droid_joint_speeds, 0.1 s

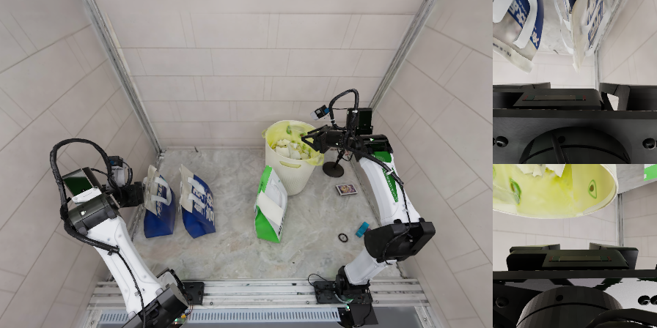R joints 2 95 109 -48 -36 -21, 441 -181 395, 64 62 -46, -70 72 1, 36. L joints 42 60 80 -65 28 23, 245 417 347, 77 7 -63, -10 100 -2, 60. Camera -131 56 899, 65 -1 -76, -1 -100 1

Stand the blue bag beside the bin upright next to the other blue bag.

done
